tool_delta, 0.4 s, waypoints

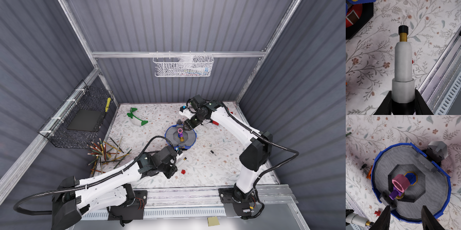R 81 609 404, -45 89 10, 68 27 68, 42. L 2 687 182, 49 86 13, 63 -24 -74, 27. Camera 792, -1 77 64, 100 1 0

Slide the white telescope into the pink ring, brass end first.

R506497507508493543499 L542498477492505458488
